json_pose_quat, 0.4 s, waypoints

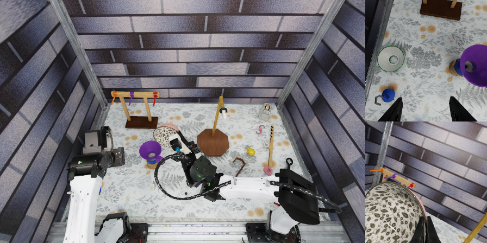R 285 72 315, 94 31 14, 24 -89 39, 5. L 239 334 229, 56 8 -82, 13 -99 0, 60. Camera -120 59 893, 63 0 -78, 0 -100 0
{"right": {"position": [0.285, 0.072, 0.315], "rotation": [0.030, 0.613, 0.231, 0.755], "gripper": 0.005}, "left": {"position": [0.239, 0.334, 0.229], "rotation": [0.022, -0.952, -0.063, -0.298], "gripper": 0.060}}

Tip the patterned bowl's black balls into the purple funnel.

{"right": {"position": [0.289, -0.052, 0.289], "rotation": [0.030, 0.704, 0.238, 0.669], "gripper": 0.000}, "left": {"gripper": 0.061}}
